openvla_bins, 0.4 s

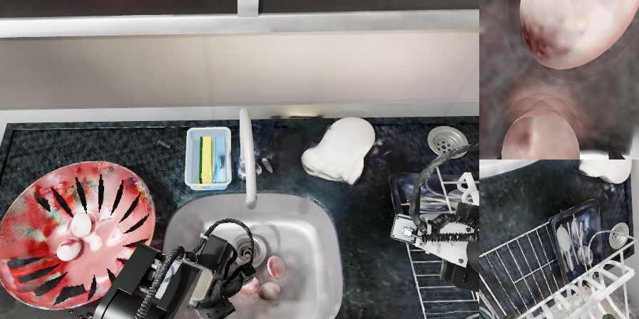R 303 113 621, 3 2 100, 24 -97 1, 56. L -58 329 1014, 12 46 88, 53 72 -45, 61. Camera 912, -1 -49 -87

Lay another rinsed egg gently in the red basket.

128 128 128 128 128 128 152 128 128 128 128 128 128 135
